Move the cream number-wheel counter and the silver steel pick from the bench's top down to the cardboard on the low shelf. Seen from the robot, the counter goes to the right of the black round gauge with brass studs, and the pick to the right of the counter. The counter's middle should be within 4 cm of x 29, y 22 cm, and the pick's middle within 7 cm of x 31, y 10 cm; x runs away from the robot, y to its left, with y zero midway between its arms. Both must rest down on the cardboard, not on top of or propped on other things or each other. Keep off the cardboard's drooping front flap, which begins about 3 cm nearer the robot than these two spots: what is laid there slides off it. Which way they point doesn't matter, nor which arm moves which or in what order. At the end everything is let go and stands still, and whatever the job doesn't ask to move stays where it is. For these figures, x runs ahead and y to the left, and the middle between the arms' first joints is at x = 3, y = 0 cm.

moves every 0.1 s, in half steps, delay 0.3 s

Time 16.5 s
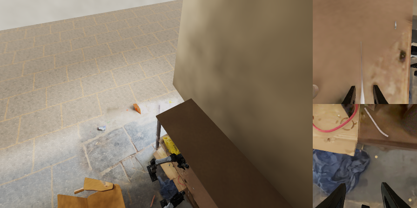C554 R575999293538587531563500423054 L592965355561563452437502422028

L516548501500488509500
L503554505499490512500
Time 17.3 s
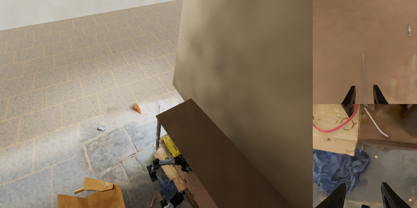C554 R575999293538587531563500423054 L602973350562562452438501422028

L495530507500494509491
L495524507502494508491
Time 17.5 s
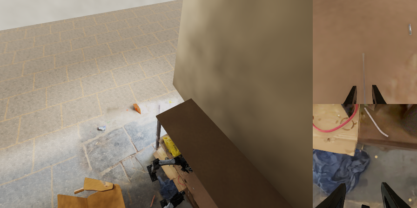C554 R575999293538587531563500423054 L602973350562562452438501422023

L496516506501496506495
L495516504501496506490
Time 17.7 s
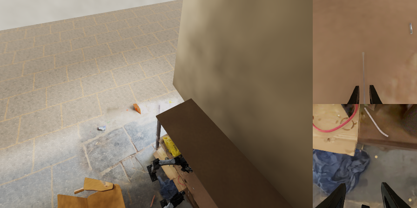C554 R575999293538587531563500423054 L602974350561563452438500421015

L495516503500498504493
L493516504
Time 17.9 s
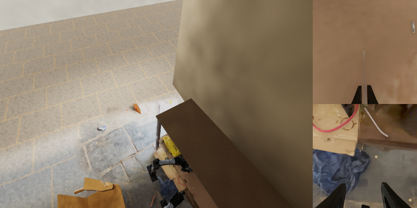C554 R575999293538587531563500423054 L602975350561563453439500421009

L493516504
L491488504501498506500
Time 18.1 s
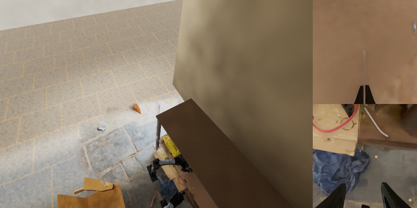C554 R575999293538587531563500423054 L602975350562563453440500420005

L490458507
L488436512
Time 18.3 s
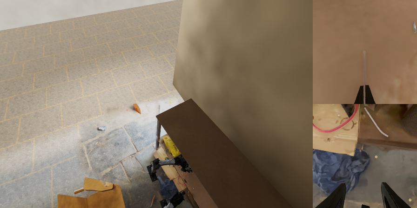C554 R575999293538587531563500423054 L602975350562563453440500420005

L498420519503498492496
L511424514503500483496
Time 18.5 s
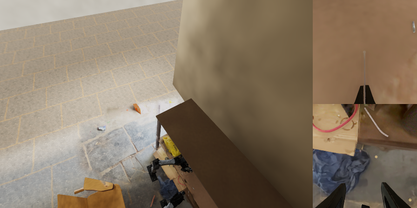C554 R575999293538587531563500423054 L600975350560565453440498420005

L515432513503500479496
L515448508502502481496
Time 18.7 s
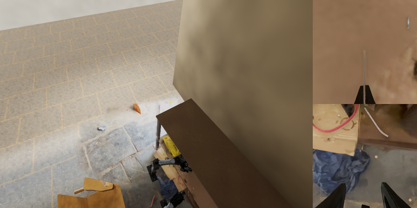C554 R575999293538587531563500423054 L597974350555569454441493420005

L514452506503502483496
L514452506501502484496
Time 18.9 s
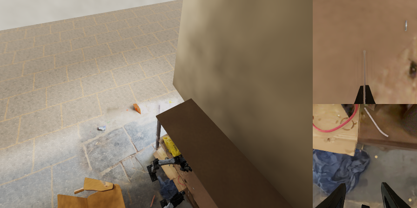C554 R575999293538587531563500423054 L597971351556569454442494419005

L514452506501502484496
L512460505502502486496
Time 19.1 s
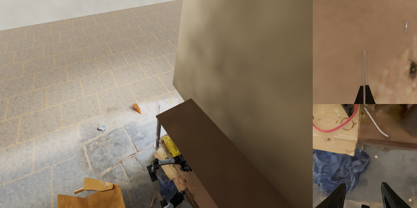C554 R575999293538587531563500423054 L597971351556569454442494419005

L505476502500504491496
L504486498499504494496
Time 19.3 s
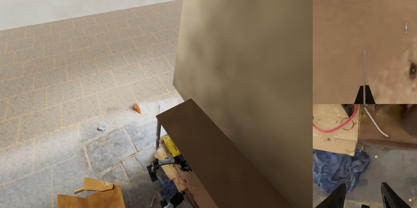C554 R575999293538587531563500423054 L598969351558568455442496419005

L501492497
L500496496
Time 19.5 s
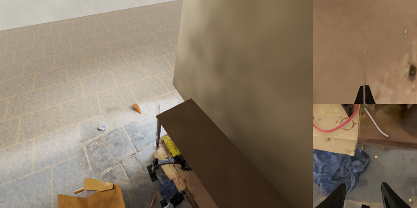C554 R575999293538587531563500423054 L599966352560567455442498419005

L501496497
hold
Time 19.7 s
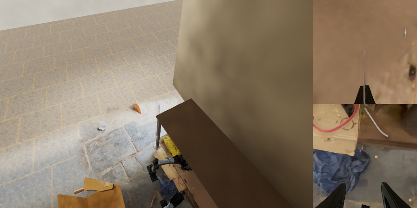C554 R575999293538587531563500423054 L599966352560566455441499419005

hold
hold
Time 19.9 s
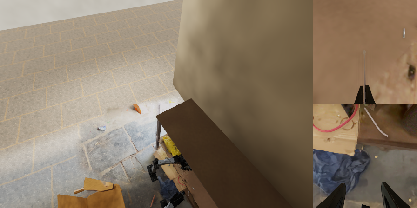C554 R575999293538587531563500423054 L599965352560565455441499419005

hold
hold
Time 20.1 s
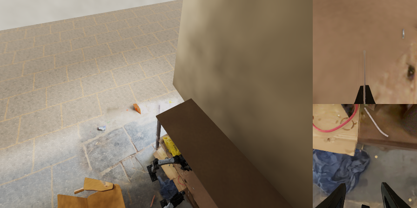C554 R575999293538587531563500423054 L599965352560565454440499420005

L470500493
L440500482501498502496
L387502469502496504496
L353496458503494501496
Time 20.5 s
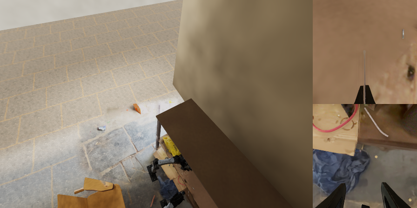C554 R575999293538587531563500423054 L599965352561565454440499420005

L335502454503492501496
L334514456502492504496
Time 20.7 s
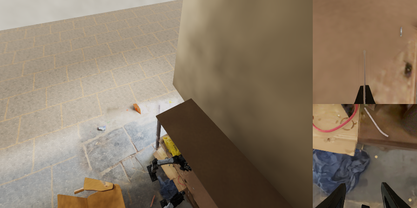C554 R575999293538587531563500423054 L595966351560565454441498420005

L344554472501490506496
L352586483499492507496
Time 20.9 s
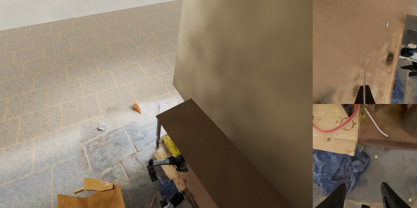C554 R575999293538587531563500423054 L582964347561564454440500420005

L378624502497494508496
L404644513497496504496
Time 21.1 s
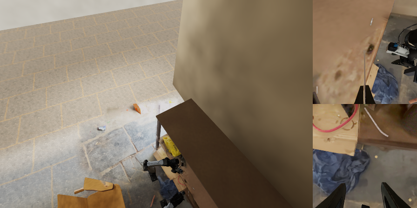C554 R575999293538587531563500423054 L568963343563563455440502420005

L432664524495500503496
L447670528493506499496
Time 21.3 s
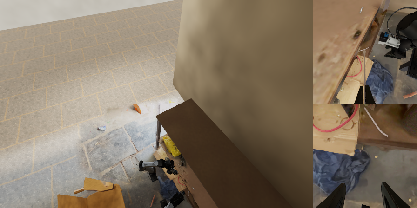C554 R575999293538587531563500423054 L556969342564562455441502419005

L457668526493514495496
L459668520493520495496
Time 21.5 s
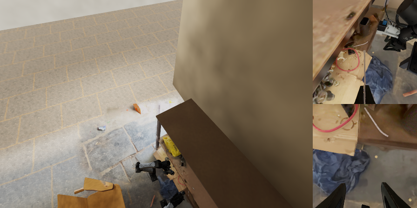C554 R575999293538587531563500423054 L548980344566562456444501417005

L471662519494522492496
L485656519496524491496
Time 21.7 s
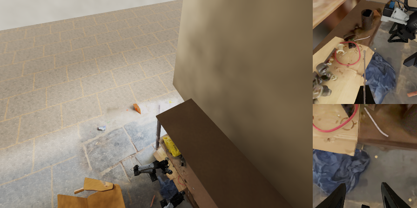C554 R575999293538587531563500423054 L545994348567560457446501416005

L501640515496524497496
L510624511496522502496
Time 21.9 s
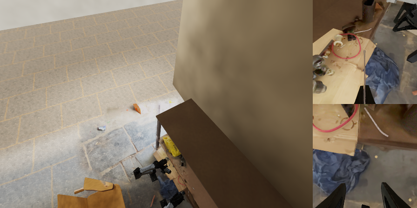C554 R575999293538587531563500423054 L543999353568559456445500416005

L533602513501516506496
L548594517502512513496
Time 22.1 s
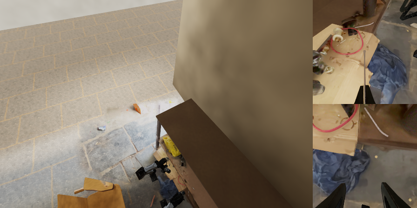C554 R575999293538587531563500423054 L545999357567558454443501418005

L554578516502508517496
L563562520507504514496
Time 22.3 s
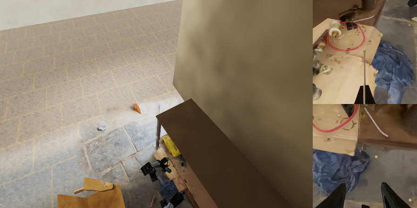C554 R575999293538587531563500423054 L548999360565558451439502421005

L548552517506500513496
L529552508504498513496
